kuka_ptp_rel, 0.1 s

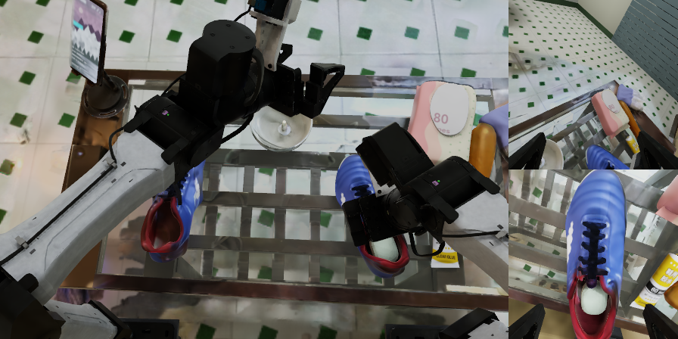R joints 32 73 53 -61 3 15, 201 -163 115, 16 4 -99, 29 -96 0, 94. L joints -36 90 75 -9 12 -18, 374 -39 291, 60 -70 -40, -60 -72 36, 94. Camera 0 0 869, 35 6 -94, 2 -100 -5

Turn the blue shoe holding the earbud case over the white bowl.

R: PTP_REL {A1 -0.18, A2 0.04, A3 -0.02, A4 -0.16, A5 0.02, A6 -0.12}
R: GRIP(94.3)
L: PTP_REL {A1 -0.01, A2 0.00, A3 0.02, A4 -0.07, A5 0.09, A6 0.01}
L: GRIP(94.6)
